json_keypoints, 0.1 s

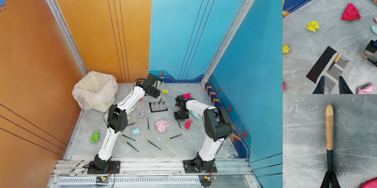R 315 -236 13, 0 0 -100, 8 -100 0, 6. L 466 -67 171, 36 -54 -76, -73 -67 13, 23. Camera -121 64 867, 65 0 -76, -1 -100 -1
{"right": {"points": [315.2, -236.2, 133.0, 313.8, -223.3, 13.0, 315.9, -249.0, 13.0]}, "left": {"points": [422.4, -2.3, 262.1, 450.0, -81.8, 173.9, 481.8, -52.8, 168.3]}}

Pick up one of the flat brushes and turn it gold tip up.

{"right": {"points": [305.5, -233.1, 166.1, 308.1, -218.3, 46.6, 310.2, -238.2, 45.9]}, "left": {"points": [408.6, 8.0, 271.4, 434.8, -68.4, 180.0, 467.0, -39.2, 175.3]}}
